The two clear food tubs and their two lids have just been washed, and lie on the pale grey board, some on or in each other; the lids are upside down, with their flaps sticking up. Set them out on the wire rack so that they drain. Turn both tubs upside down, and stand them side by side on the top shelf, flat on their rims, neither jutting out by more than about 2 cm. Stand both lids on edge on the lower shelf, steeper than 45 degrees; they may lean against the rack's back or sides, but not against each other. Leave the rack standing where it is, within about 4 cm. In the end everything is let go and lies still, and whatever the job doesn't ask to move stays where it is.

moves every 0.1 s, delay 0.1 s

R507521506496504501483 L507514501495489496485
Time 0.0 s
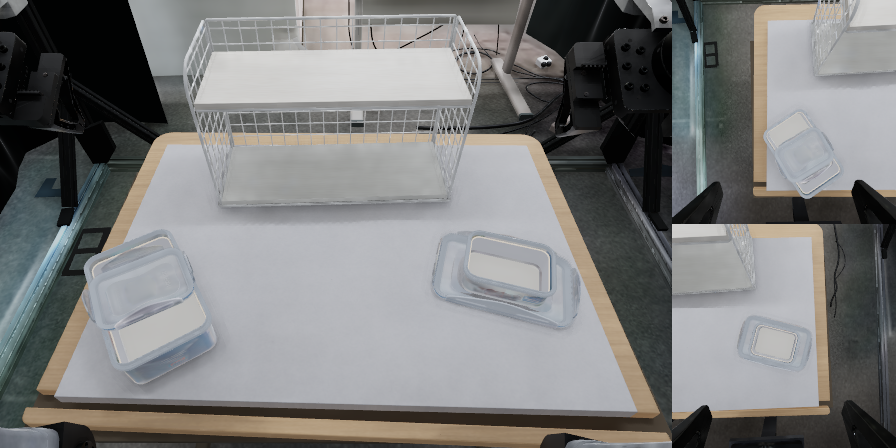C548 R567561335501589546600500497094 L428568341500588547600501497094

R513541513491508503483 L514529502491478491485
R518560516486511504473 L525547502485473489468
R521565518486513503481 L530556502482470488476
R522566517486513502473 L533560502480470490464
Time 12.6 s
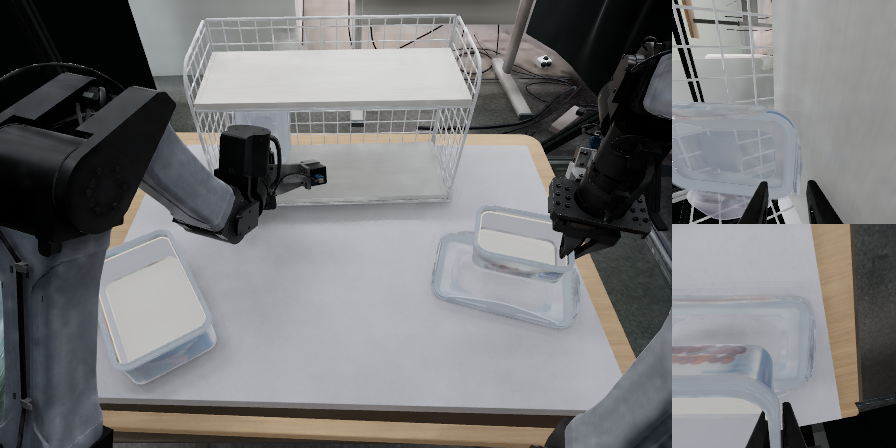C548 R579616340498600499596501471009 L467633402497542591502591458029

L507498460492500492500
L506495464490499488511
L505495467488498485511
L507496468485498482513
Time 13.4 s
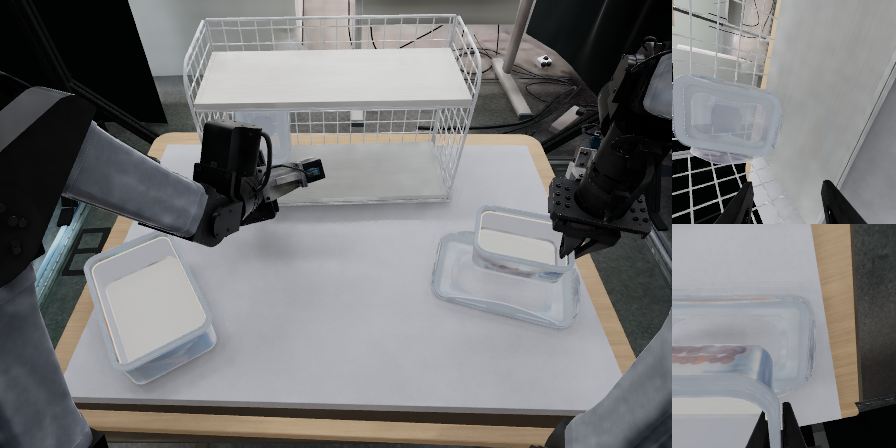C548 R579616340498600499596501471009 L470626386507555583526579445052

R450491505509498518492 L510493439467492467508
R432486504512497524492 L510487435463490464511
R424481502514495525492 L510481433460487462507
R425478502514494525492 L513471432458485460511
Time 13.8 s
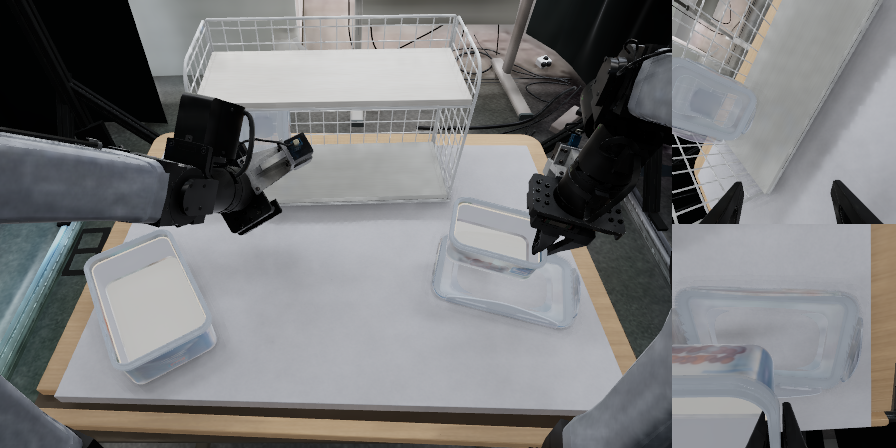C548 R567615341485599504595515474009 L474619372522569569552551432066

R426478503514494525492 L514465429456483459508
R427478503514493525492 L515462427453482460507
R427477503515492525492 L514460426451482461500
R428475503516491526492 L514459428449481463500
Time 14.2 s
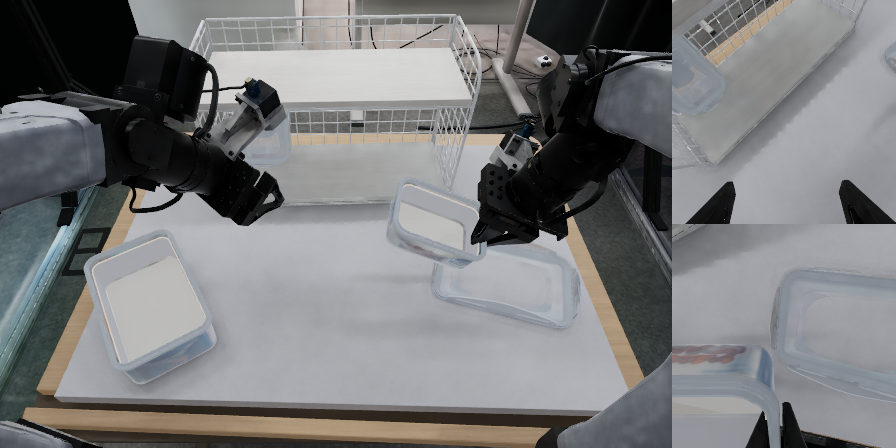C548 R546611341464592513591538485009 L478604357543575550574503433077

R428473504516490526492 L513457429449481464500
R430473502516489525492 L512457434452482468500
R431473500516488524492 L510457439455484471500
R441477494513488520492 L508461452465488478500
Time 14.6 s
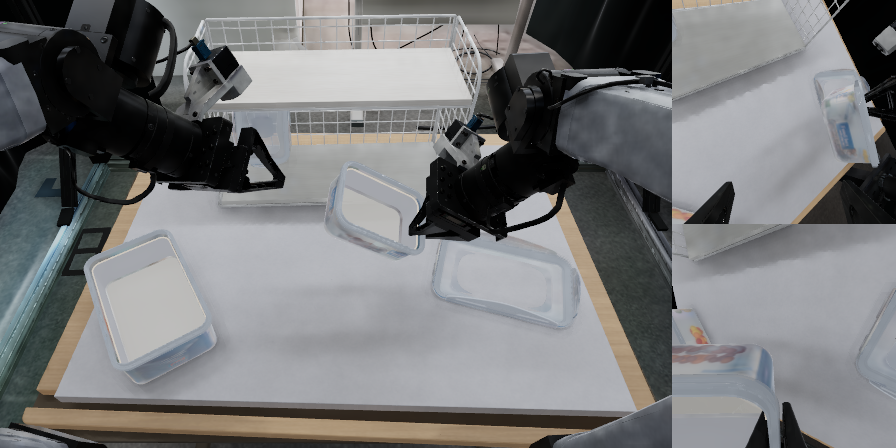C548 R526607341444581519582557500009 L482588343561573531577454456078

R449481490510488517492 L505466463473490483500
R467485493507492512492 L504479471481494489500
R481488497506495509492 L503489477487497493500
R491489500505498507492 L502495480491499495500
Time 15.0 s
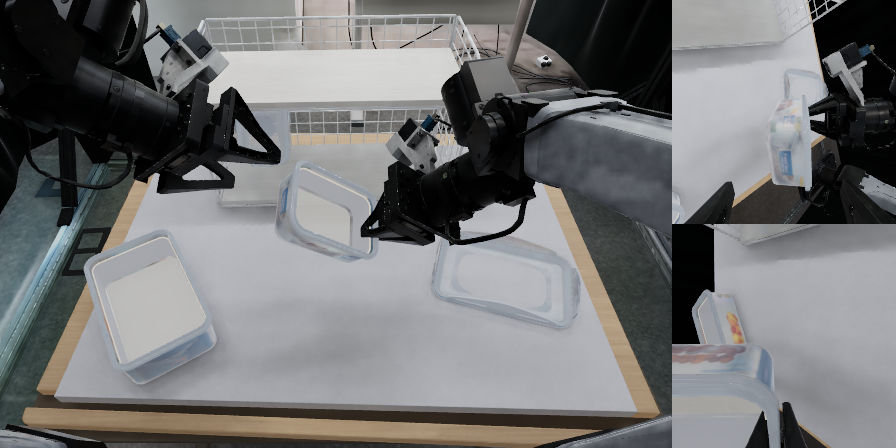C548 R512604339433573517575566512009 L483579337569569523572436475078

R493490499504498506492 L501496483493500497500
R494491498504498505492 L501496485495501497500
R495492498504498505492 L501496485495501498500
R496493498503499504492 L501496488497501498500
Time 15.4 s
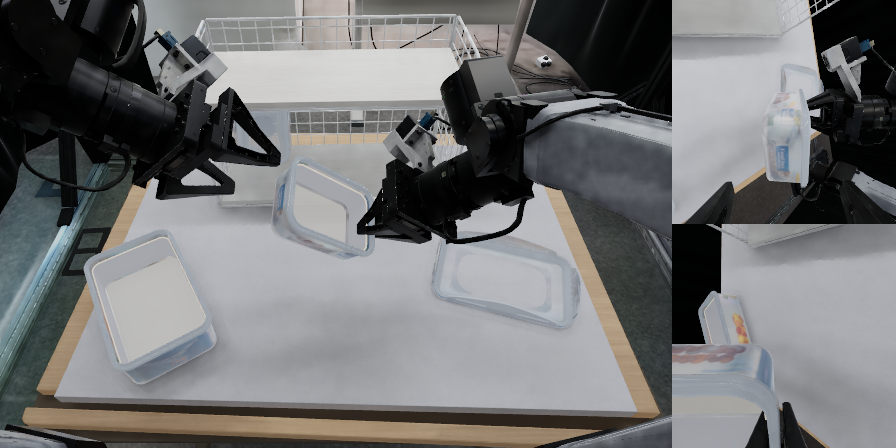C548 R511603339431571518573567514009 L483578335570568521571433479078

R497495500502499503492 L501498492
R498497500 L500499496
hold
hold
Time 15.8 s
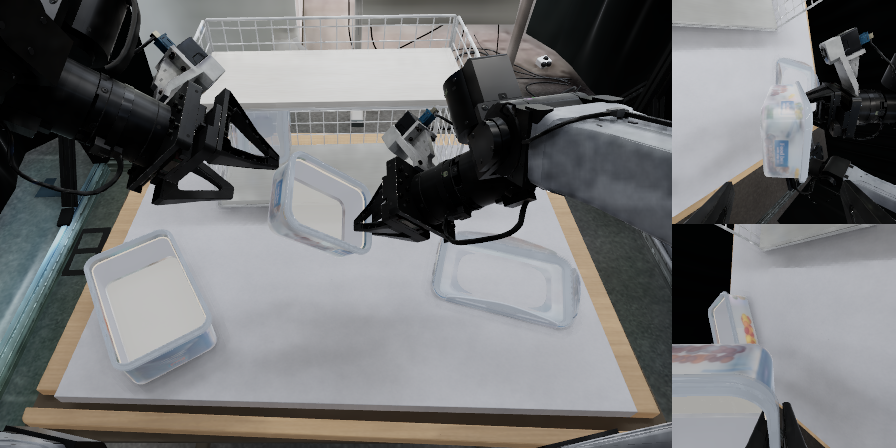C548 R510602339429568519570569516009 L484577332572567519570431480078

hold
L500501502
L500501502
L500501502
L500501502
L500501502
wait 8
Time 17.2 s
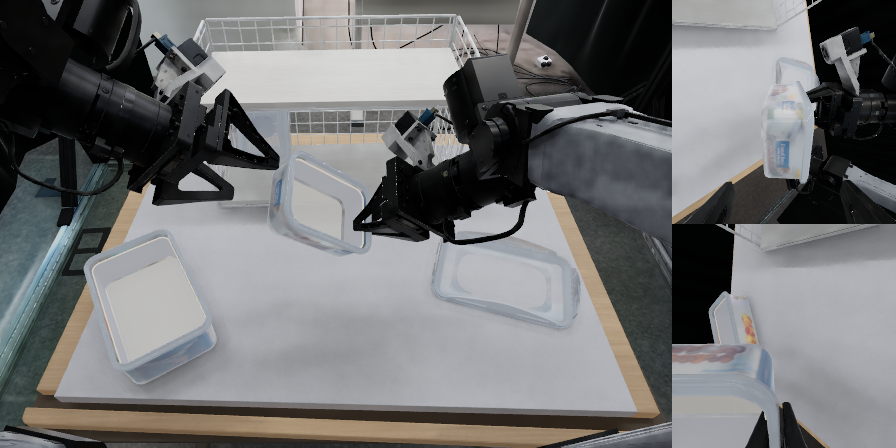C548 R510602339429568518570570516009 L484577333572567519570431480078

hold
L507505507501498500500
L513510514503496500500
L519517514502496500500
L522523510500497501500
L521524504498498501500
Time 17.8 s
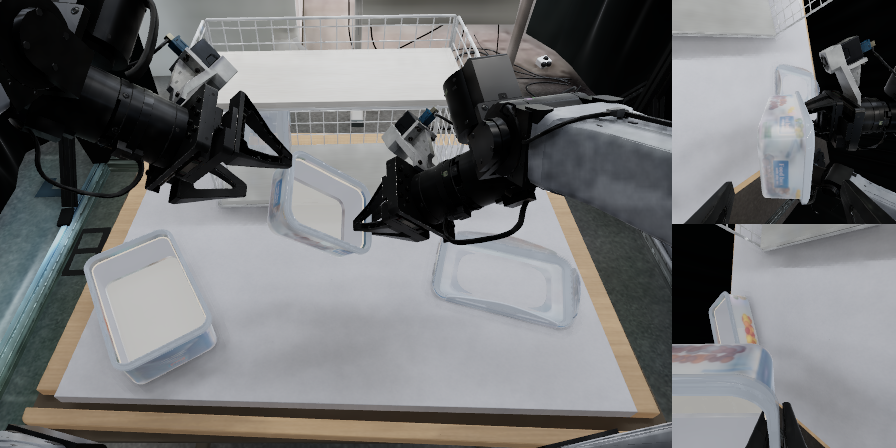C548 R510602339429568518570570516009 L487580335572566521570432478078

L519525500497499502500
L512518499497499502500
L506511500498498501500
L501506501
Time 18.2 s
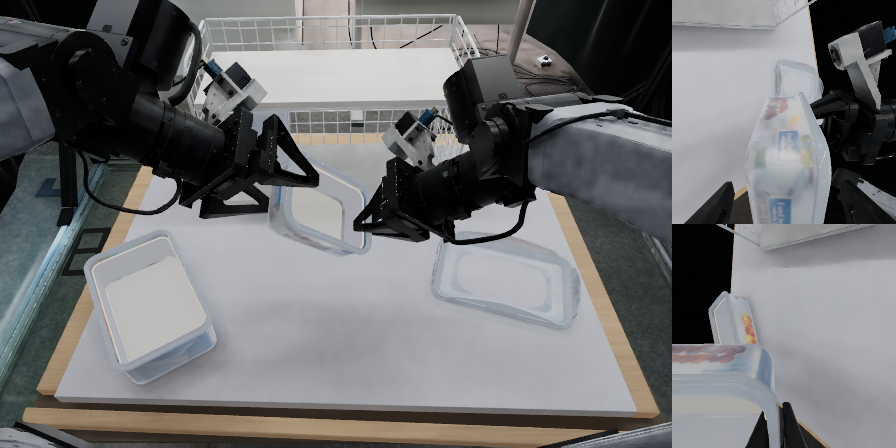C548 R510602339429568518570570516009 L493585335571567519570432478078

L500506499
L500506498
L500506498
L500504498498499501460
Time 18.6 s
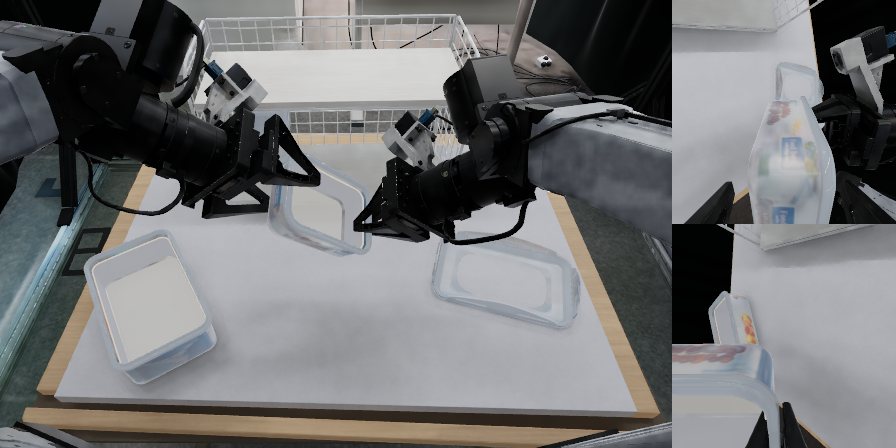C548 R510602339429568518570570516009 L493586336571567520570432480078

L501502498499500501460
L501500498500500501460
L499501499500499501460
L499501499500499501460
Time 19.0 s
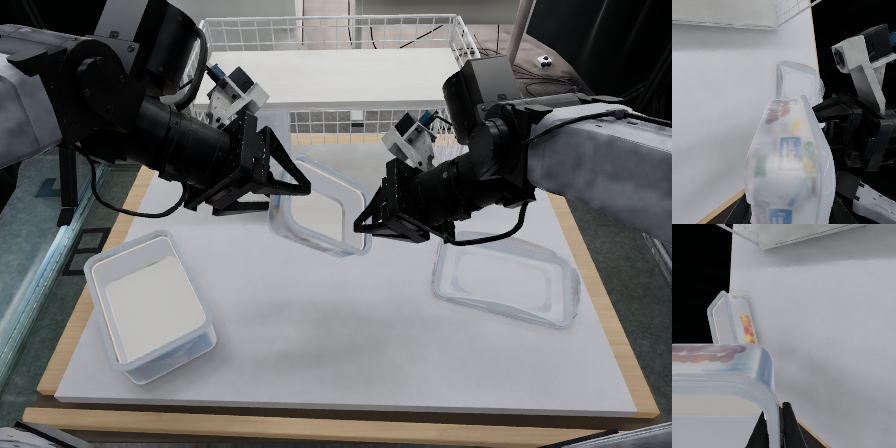C548 R510602339429568518571569515009 L493587336571568520570432480042

L499501499500500501460
L499501499500500501460
R500499501501500500522
R500499501501500500522
R500499501501500500517
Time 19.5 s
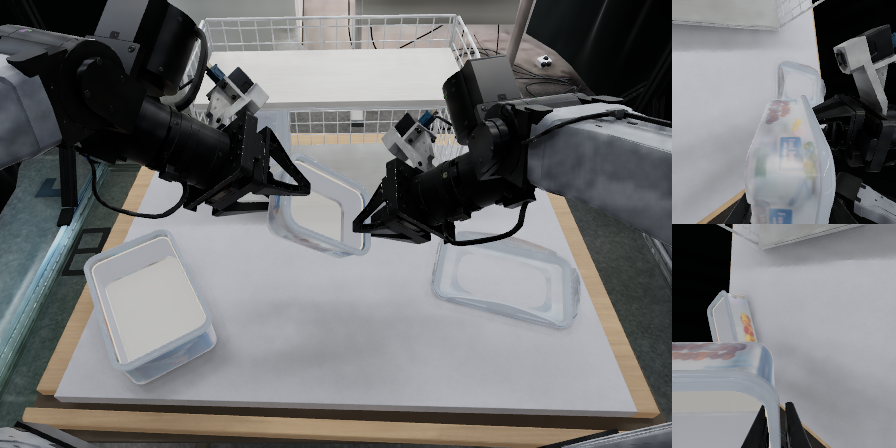C548 R510602339429568518571569515021 L493587336570569520571433481042

L501497499
L502496499
L502496499
R510493491497499500500 L502496500
R520486482493499499500 L502496500
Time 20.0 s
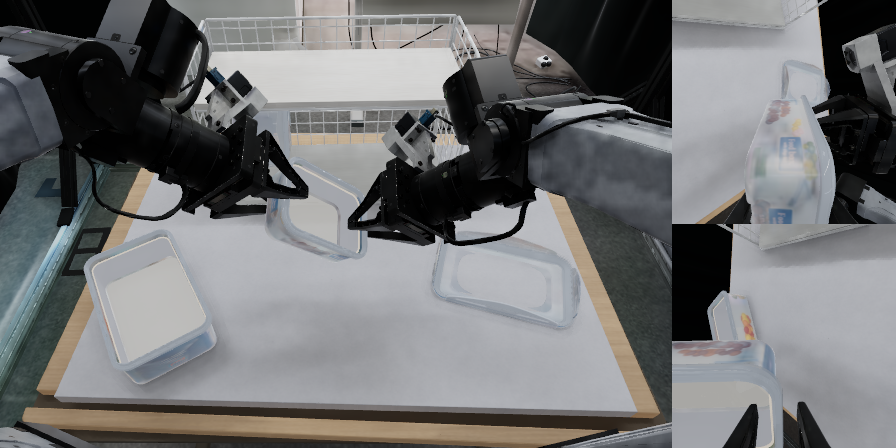C548 R510602338429568518571569516029 L492588336569570520572434481042

R528481482487506499500 L502496500
R531478486484513500500 L501496500
R531488488476523499500 L499491513522507504490
R531498489469531498500 L496485526543514509490
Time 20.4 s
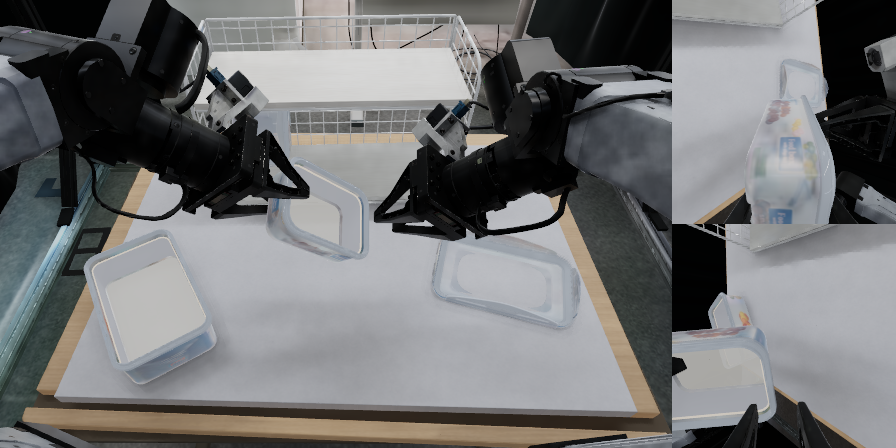C548 R519596336432570519572569504029 L493588335570569520572433480042

R532509490465537495500 L493480532555516514490
R535516492464541492500 L492479533558516517490
R536522493465544489500 L491478533558513519490
R538525494466546487500 L491477534557511521490
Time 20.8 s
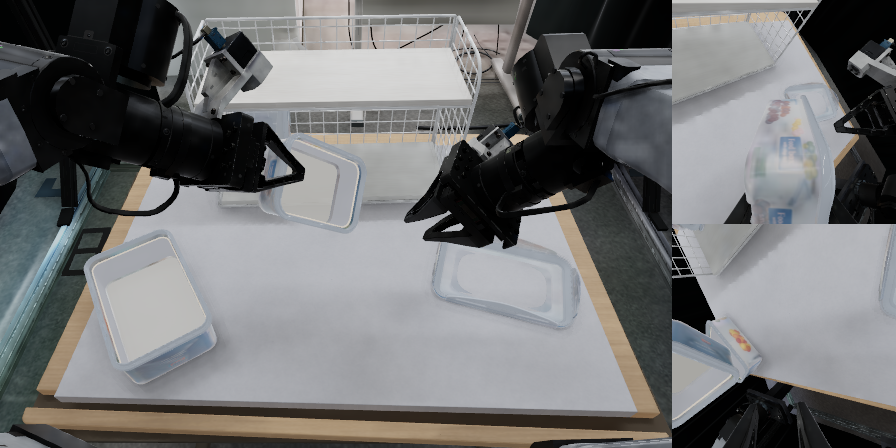C548 R528598333441578519569561461029 L491582341568562539571458444042

R538527495468548486500 L490473534557508523490
R539530496469549485500 L490468535558506524490
R540531496470550484500 L488465535558504525490
R541533495472552483500 L487462535557501526490
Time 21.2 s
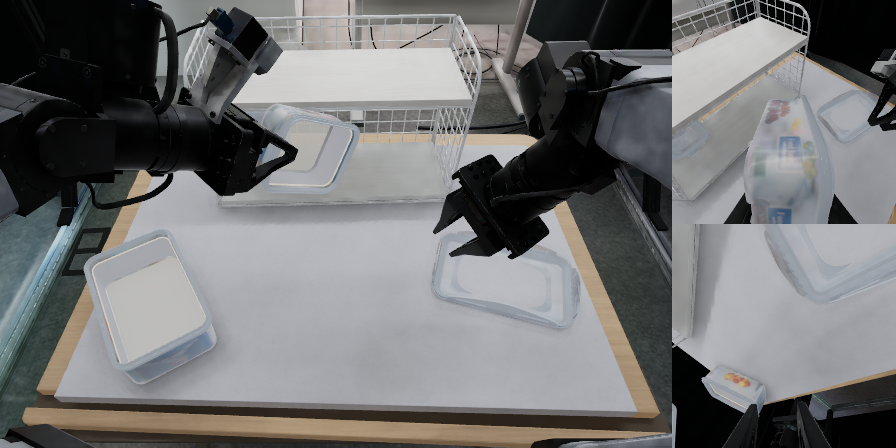C548 R536603332459590518549538421030 L489577348562550560567506426042

R542532494475552482500 L485459535557497528490
R542531492477552481500 L484457534556494530490
R540531491480549482500 L479458536553489532490
R539532490482546482500 L474459538551484534490
